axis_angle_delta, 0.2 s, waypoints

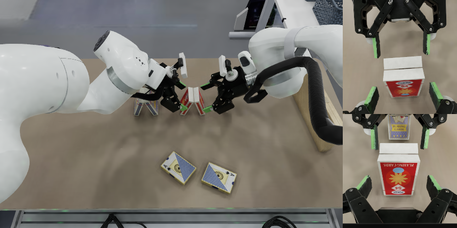R 545 -116 57, 2 79 -61, 100 0 2, 88. L 545 -56 59, 1 -67 -74, -100 -1 -1, 87. Camera 23 -5 778, 54 0 -84, -1 -100 0

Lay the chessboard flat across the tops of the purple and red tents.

right position: -0.4 -4.0 2.8; rotation: -0.51 0.64 -0.57 3.2; gripper: 8.7
left position: -0.2 3.2 3.0; rotation: -0.97 0.20 -0.14 0.5; gripper: 8.8
